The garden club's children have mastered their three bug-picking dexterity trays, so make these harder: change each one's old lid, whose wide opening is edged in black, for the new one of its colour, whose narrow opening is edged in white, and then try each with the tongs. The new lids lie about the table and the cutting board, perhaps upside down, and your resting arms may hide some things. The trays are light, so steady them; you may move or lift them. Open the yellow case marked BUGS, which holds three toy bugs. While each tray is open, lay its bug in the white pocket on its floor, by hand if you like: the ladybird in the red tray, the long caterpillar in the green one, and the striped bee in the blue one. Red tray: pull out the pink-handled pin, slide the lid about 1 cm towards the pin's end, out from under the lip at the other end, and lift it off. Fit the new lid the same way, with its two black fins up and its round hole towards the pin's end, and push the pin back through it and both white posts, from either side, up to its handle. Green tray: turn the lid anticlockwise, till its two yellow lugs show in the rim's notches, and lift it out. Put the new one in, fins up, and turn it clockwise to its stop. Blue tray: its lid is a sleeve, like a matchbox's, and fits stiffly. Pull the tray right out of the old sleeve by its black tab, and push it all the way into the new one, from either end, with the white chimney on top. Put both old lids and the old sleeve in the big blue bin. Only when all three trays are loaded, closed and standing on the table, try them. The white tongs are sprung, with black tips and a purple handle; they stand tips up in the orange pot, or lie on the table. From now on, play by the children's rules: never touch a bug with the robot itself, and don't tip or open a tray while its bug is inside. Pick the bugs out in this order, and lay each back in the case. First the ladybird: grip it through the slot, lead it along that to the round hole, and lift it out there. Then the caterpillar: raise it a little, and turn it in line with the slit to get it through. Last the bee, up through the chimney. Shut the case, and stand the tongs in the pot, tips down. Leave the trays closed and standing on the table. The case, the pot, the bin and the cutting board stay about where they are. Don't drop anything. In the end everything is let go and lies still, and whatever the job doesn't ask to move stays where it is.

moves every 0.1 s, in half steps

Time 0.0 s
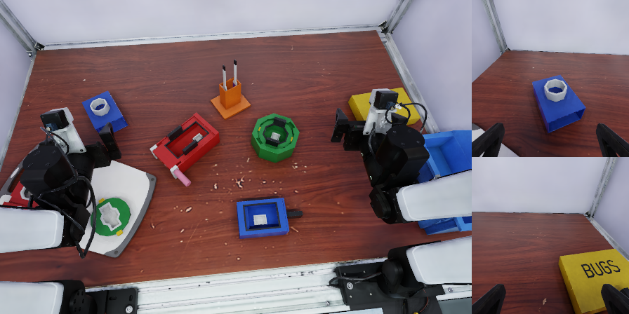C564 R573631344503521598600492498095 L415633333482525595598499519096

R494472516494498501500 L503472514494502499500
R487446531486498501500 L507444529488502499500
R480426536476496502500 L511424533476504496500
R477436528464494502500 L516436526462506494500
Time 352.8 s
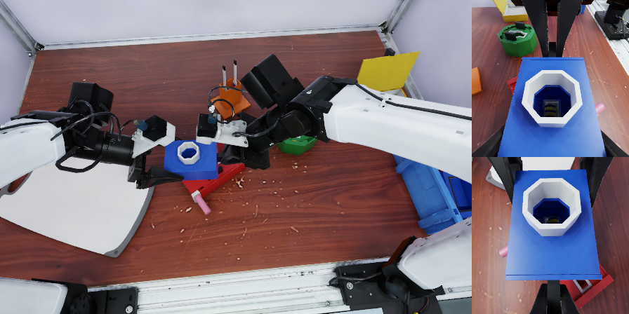C564 R493629309437577495495503600010 L473629310586550505506499400085

R494502499 L502498498500500500516
R505498513
R507496515504504500491
R505496511
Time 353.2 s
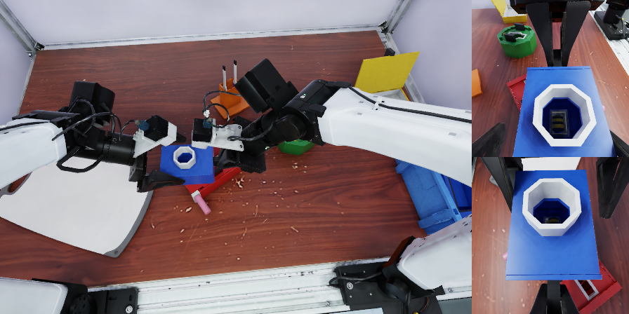C564 R492629308437577494494503600010 L473629310586550504506499400093

R505496509 L486496497
R505496507 L478490496
R505496507 L466482495
R504496502 L456474494
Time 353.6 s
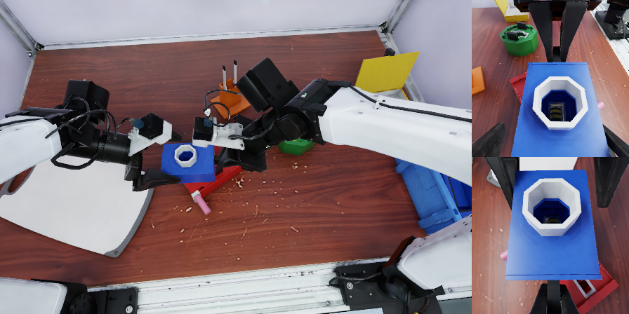C564 R492629309437577495495502600010 L470628310586551506507499400093

R502496500 L441464488
R500496498 L430458481
R500496498 L448470479496506500500
R502498496 L474488475492506499500
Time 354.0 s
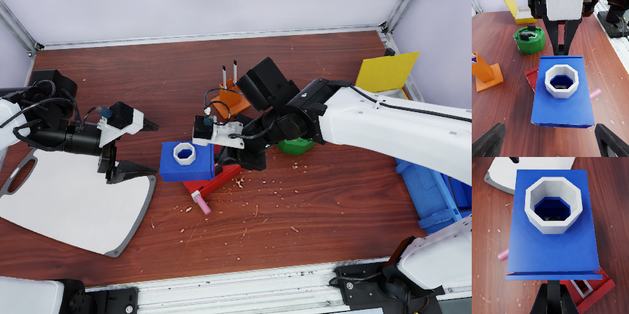C564 R492629309437577496496502600010 L460621312585551509509503400093

R503498494 L497504474490508497500
R503498494 L500508478490506497500
R500498496 L502508484490504497500
R500498496 L501508488492502497500
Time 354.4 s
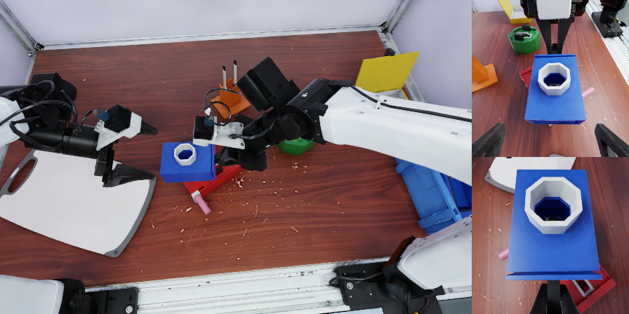C564 R493629309437578496496502600010 L460621309586551506506501400093

L501504492494502497500
L501502494
hold
hold
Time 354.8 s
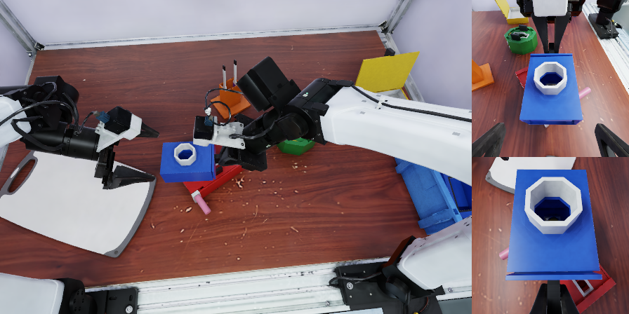C564 R493629309437577496496501600010 L461622308586550504505499400093

hold
hold
L498520502496500500480
L496534502494500497480
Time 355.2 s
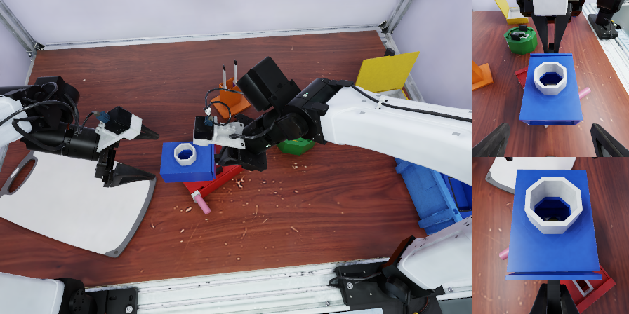C564 R493629309437577496496501600010 L461623308587550503505498400079

L496538500494500497489
L498538500498500498488
L502532500500500498489
L502528502502502496494
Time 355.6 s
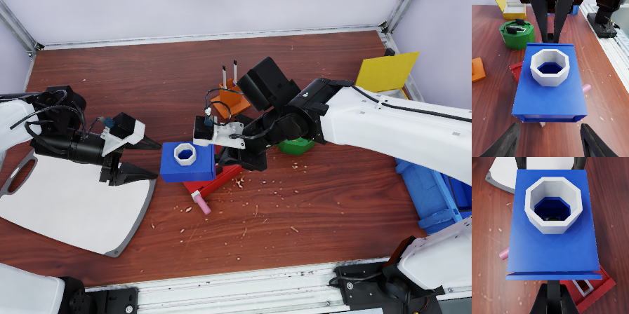C564 R493629309437577496496501600010 L461628308587549501504494400063

L506520503
L512514501
L514508499
L516506500
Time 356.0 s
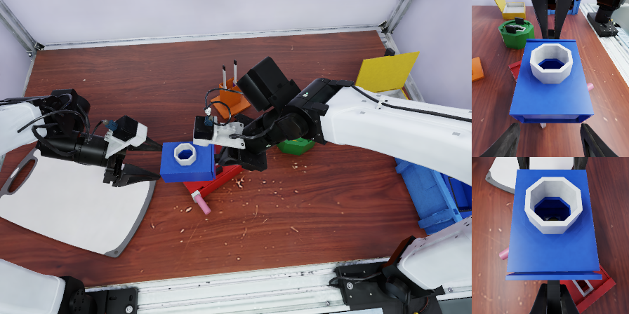C564 R493629309437577496496501600010 L461630309588548501504495400063

L516502500
L516500502
L512500499
L510498499
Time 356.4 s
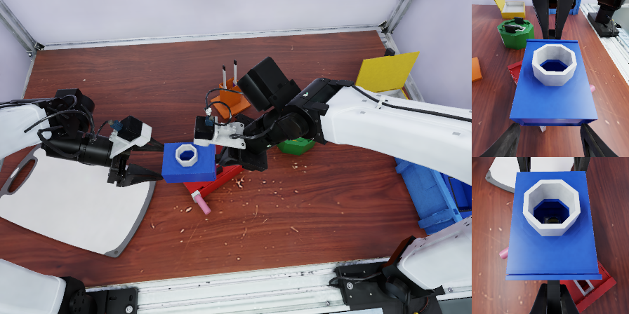C564 R493629309437578496496502600010 L463631309588548501504494400063

L508496499
L506494499
L506494497
L506494497
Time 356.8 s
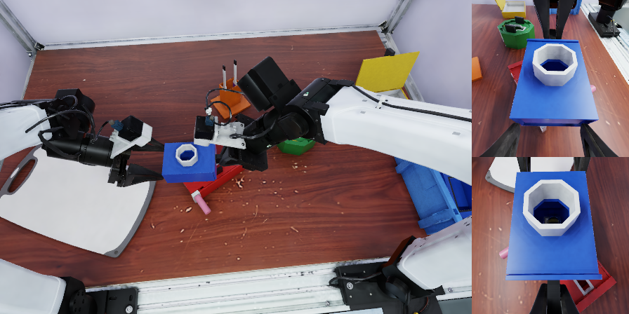C564 R493629309437578496496502600010 L463631309588548501504494400063

L506494497
L504496498
L504498498
L504500496
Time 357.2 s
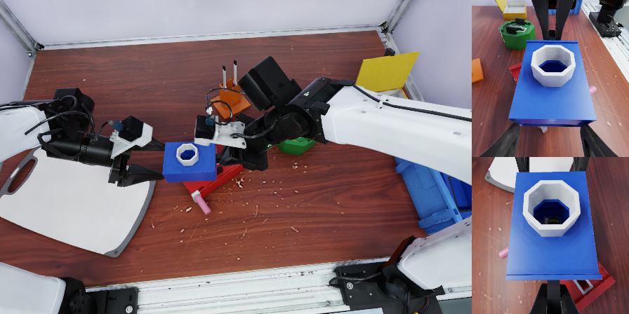C564 R493629309437578496496502600010 L463630309588548502505495400063

L502498496
L502498498
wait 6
R525484488 L492500497
R553468475502502502491 L484500496498498500500
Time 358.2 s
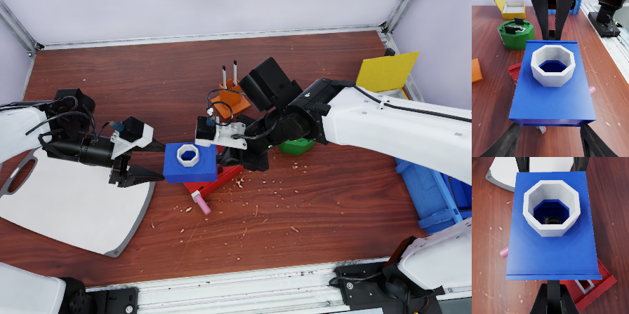C564 R494628308437577496496502600010 L464630308588548501504495400063

R551470477 L482500498
R536478483 L481502506
R521502490497500494491 L483504508
R517520492493500489491 L483504512
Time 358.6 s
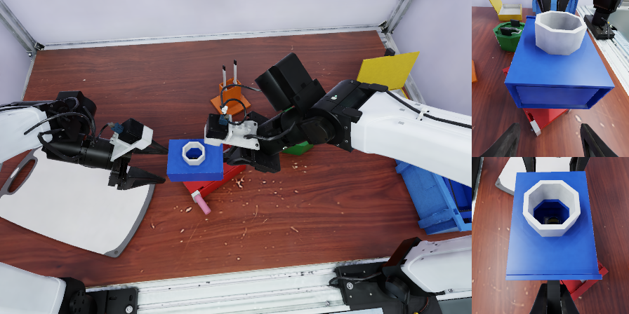C564 R497622306433574499496497600010 L464630307588547499503493400063

R519522492491502489491 L483504512
R519520492491502489491 L483506512
R517518494493502491491 L483504512
R512516497495502493491 L487504509
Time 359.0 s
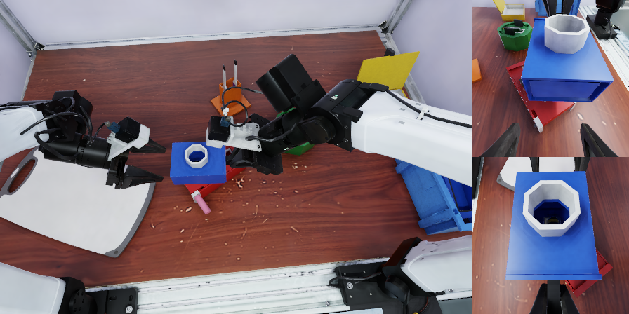C564 R499623305435576497496500600010 L462629308588547501504495400063

R506512499496502496491 L493506505
R504510500 L496508500
R502506500 L498508500
R500504502 L498508500
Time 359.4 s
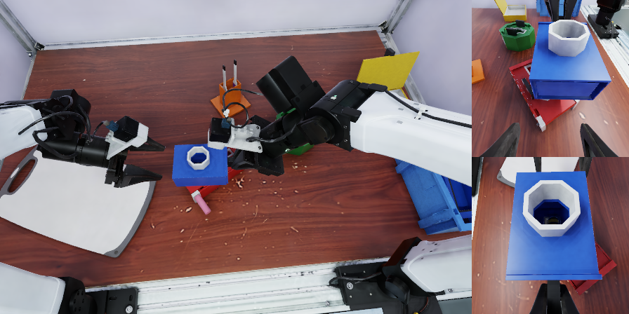C564 R499624305436577496496502600010 L462629308588547502505495400063

L498508500
L498508500
L498506500
L500504500
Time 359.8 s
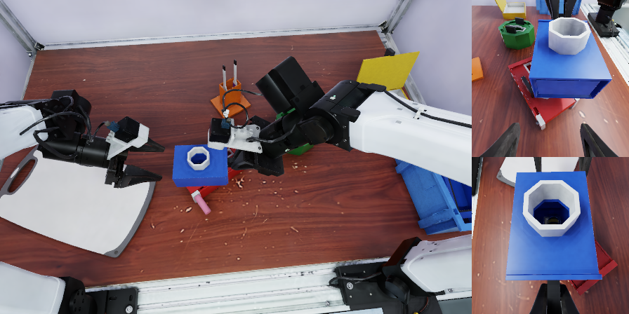C564 R499625305436577496496502600010 L462630308588548501505495400063

hold
R536492477502500500491 L478492498
R571484453 L456482498
R603486430504496500491 L434470496
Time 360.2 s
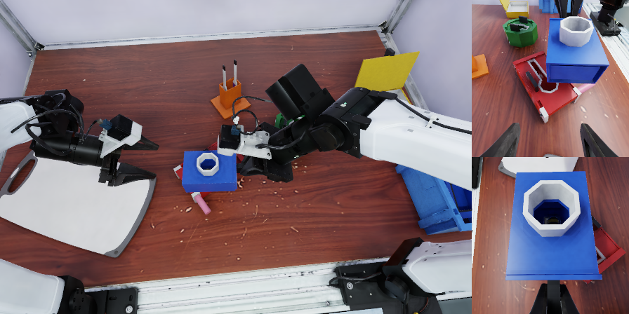C564 R506626301438578496498503600010 L457629310588548504507496400063

R610480420506494505491 L429464487
R602502424506490505491 L456472478496508500500
R594528423502488502491 L483482472494510497500
R573544435500486502491 L505490472494510497500
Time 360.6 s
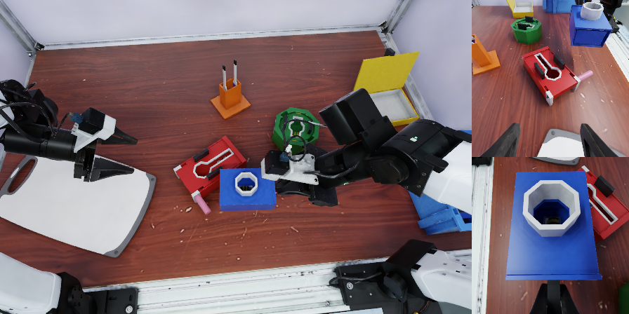C564 R524628292437578500498499600010 L449626310587548504507497400063

R556548445500486504491 L508494479494506497500
R532546463499486506491 L507494487496504500500
R514544475501486508491 L507496489
R489540491503488510491 L505496492
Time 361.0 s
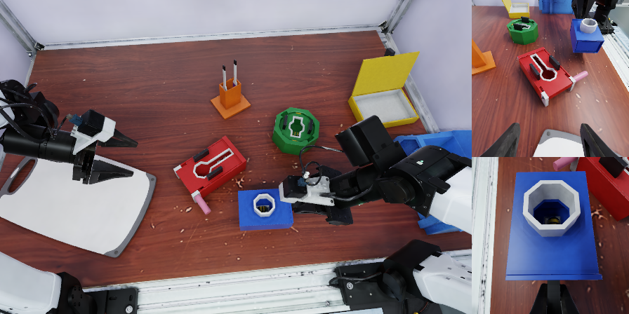C564 R531638286439579497495501600010 L449625308588548502505495400063

R471538505505488513491 L505496494
R452534521505490513491 L504498496
R438528534505492513491
R447510527507494513491
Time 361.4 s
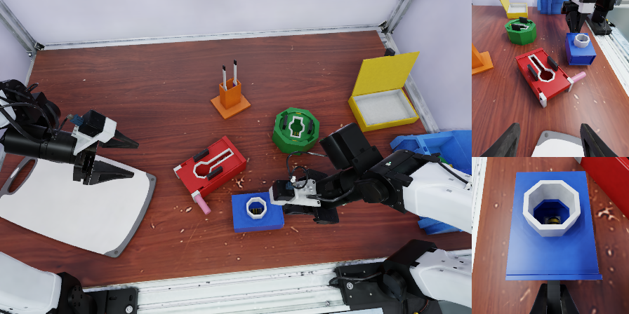C564 R527647288439579494492501600010 L449625308588548501504494400063

R464494519507498513491
R477480512507500513491
R483482504503498508491
R488486499501498506491
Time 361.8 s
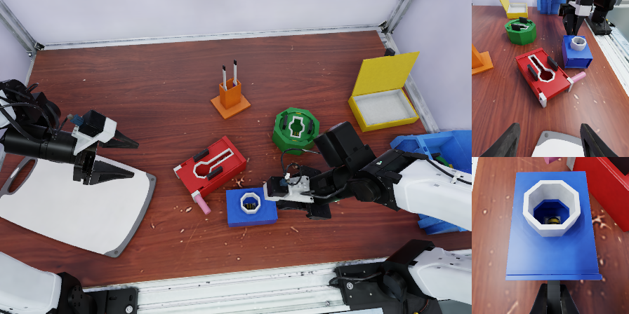C564 R525647291437578496492498600010 L449625308588548501504494400063

R490488495499498506491
R490488497499498506491
R492488497
R494490497
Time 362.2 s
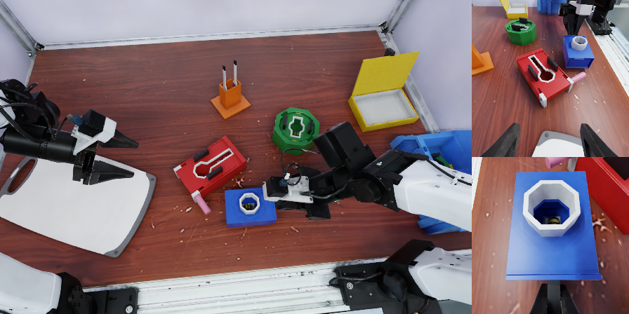C564 R524646290436577496492498600010 L449625308588548501504495400063

R496492500
R498496500
R498498502
hold
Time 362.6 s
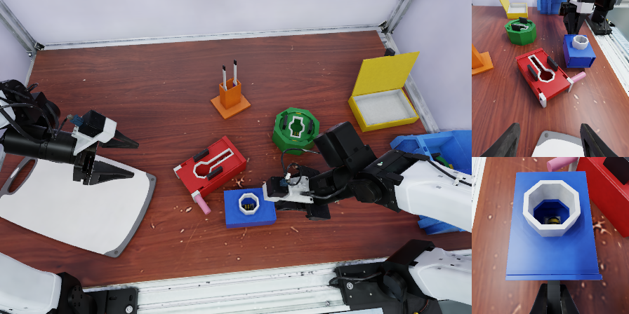C564 R523645290435576495491498600010 L449625308588548501504495400063

hold
R500508504
R501516506
R501520506
R504526502
R504528498
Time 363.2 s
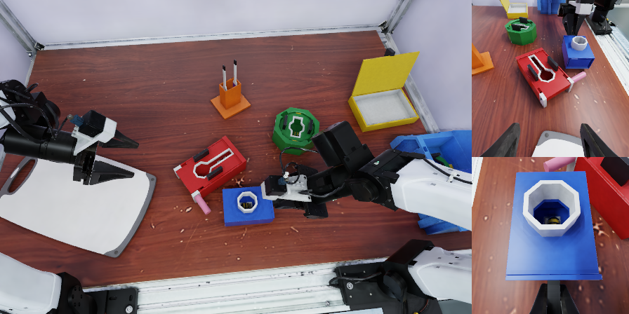C564 R523646291434575496491497600010 L449625308588548501504495400063

R506530497
R509534493
R509534493
R509532493
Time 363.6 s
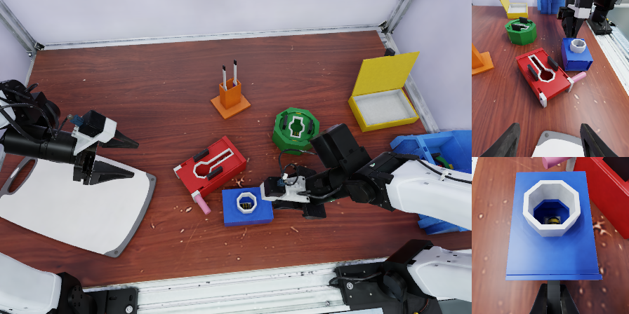C564 R522648291434575496491497600010 L449625308588548501504495400063

R509526493
R509522493
R509520491
R511520491
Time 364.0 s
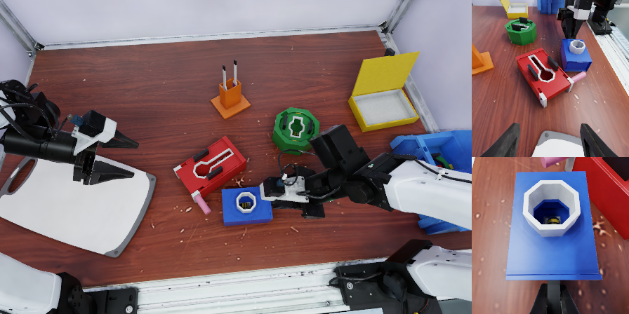C564 R522649292434575497491496600010 L449625308588548501504495400063

R511520489
R511520489
R509518491
R506510497
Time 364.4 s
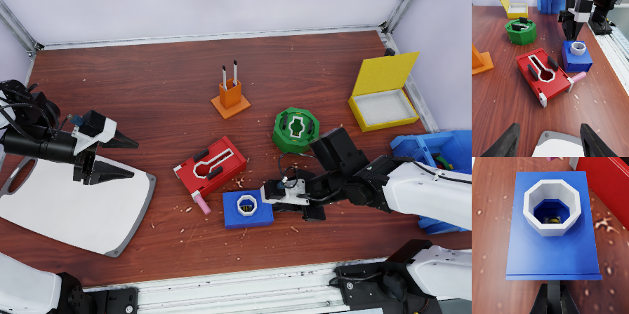C564 R523651291434575495491498600010 L449625308588548501504495400063

R506506499
R506506499
R506506499
R504506498
R504506498
R504504498
R504504498
R504504498
R504504498
R504504498
R504504498
R504504498
R504502500
R504502500
hold
R500502498
R496500498
R496500498502500498514
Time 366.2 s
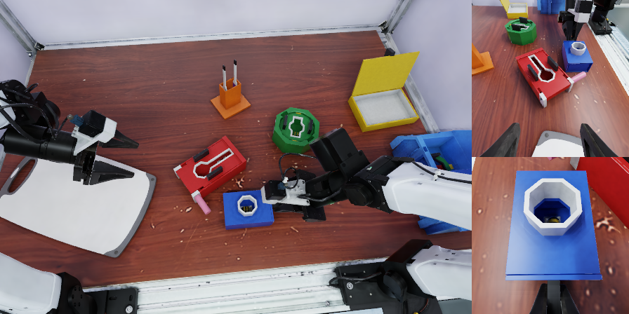C564 R523651291434575495490498600010 L449625308588548501504495400063

R498500500500502498513
R500500498500502498511
R496496502
R492492501
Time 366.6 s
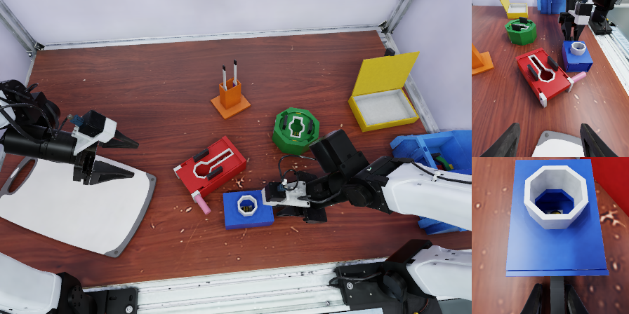C564 R524652290437577495491499600021 L449625308588548501504495400063

R492492501
R492492503
R492492503
R492492503
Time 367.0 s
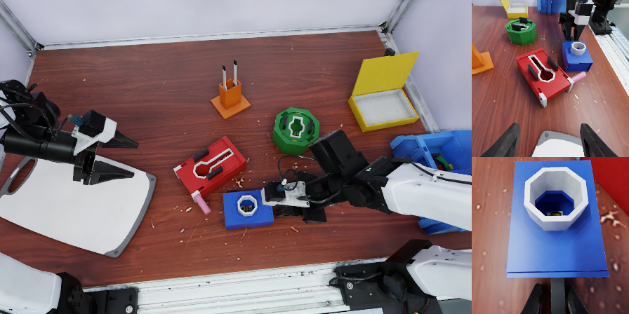C564 R524652290436577495491499600021 L449625308588548501504495400063

R494492503
R496494504
R498496502
R498496500
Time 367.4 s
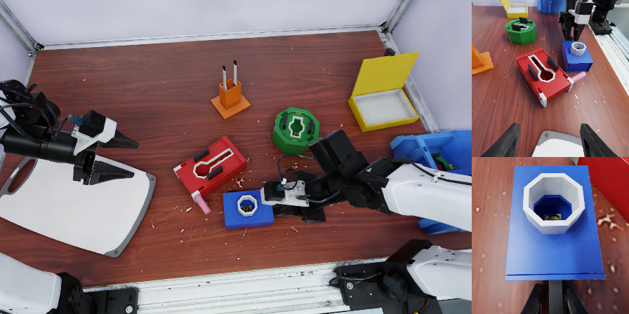C564 R523652290436577496492498600021 L449625308588548501504495400063

hold
hold
hold
hold
R504490500 L502486504494502503500
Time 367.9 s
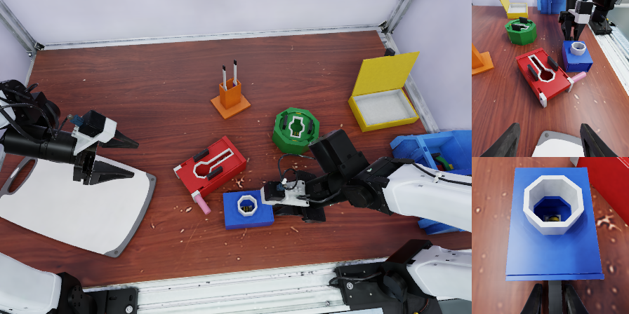C564 R523651290435576496491498600021 L449625308588548501504495400063

R510480503 L503474508489502509500
R514472503 L503470514476502524500
R514466505 L502476516466500535500
R520452504 L500492522453492554500
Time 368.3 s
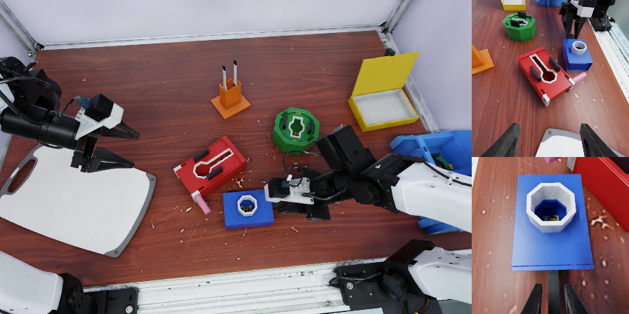C564 R525647291435576497492498600021 L451620311581558496503490401063

R526442499 L495508528443484569500
R520456496 L492524541444470581495
R513476491 L485534549449458589495
R507498487494496495500 L482536559461444593495
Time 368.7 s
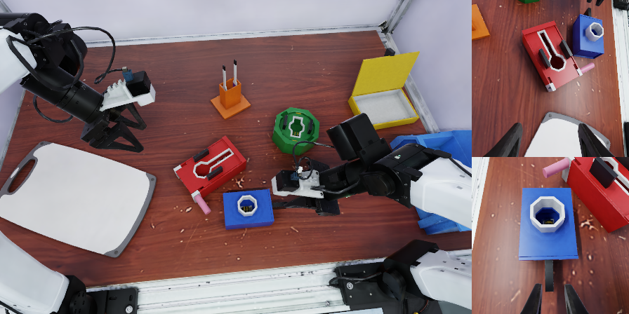C564 R527641291434575497492497600021 L453620318556582488518474405058

R507502491 L479532570475436594500
R504500498 L482524585493426588500
R502498500 L485518593508420585500
L494506602525414575500
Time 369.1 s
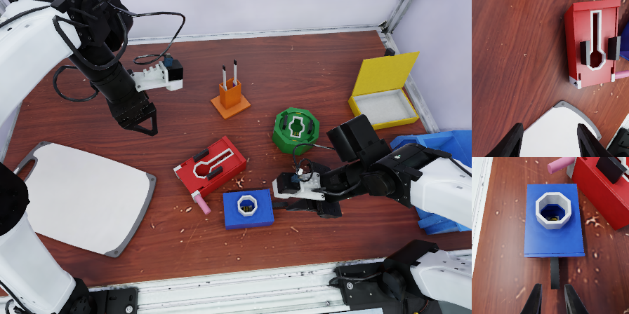C564 R528641290435576495491499600021 L456621328520598495552485416056

R500496504 L501498615540412568500
R500498504 L513488618553410555500
L520480621564410546500
L531472616573412533495
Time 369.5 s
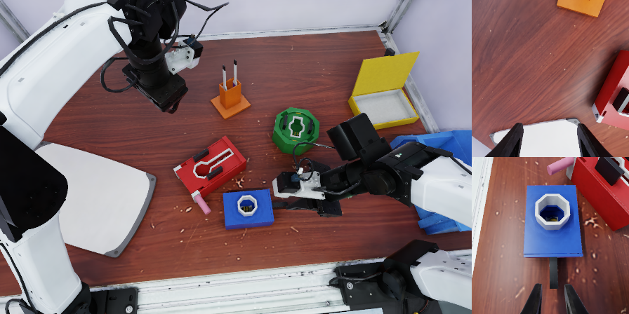C564 R528641290435576496491498600021 L462619341491598518578518441055

L539464612580412524495
L548456605587416513495
L554450602594418505500
L562450588597422493500
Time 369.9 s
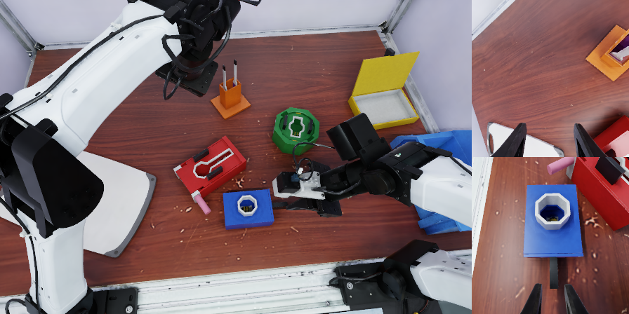C564 R528641290435576495491498600021 L473614352473585545590539481050

L566446583602426486500
L572448569603430478500
L576448562605434470500
L575456550604440464500
